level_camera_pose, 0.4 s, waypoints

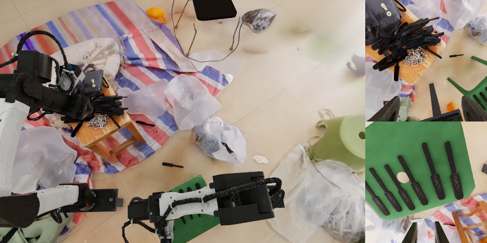R -55 847 3, 5 100 1, -100 5 -4, 20. L -338 602 301, 13 95 28, 96 -4 -28, 75. Camera 837, -1 92 38, 100 1 0
R486712251505600501400505496020 L416650325513595528596496472075

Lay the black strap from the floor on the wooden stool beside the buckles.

R506694276511599492425514565020 L437678327511599509573498432061
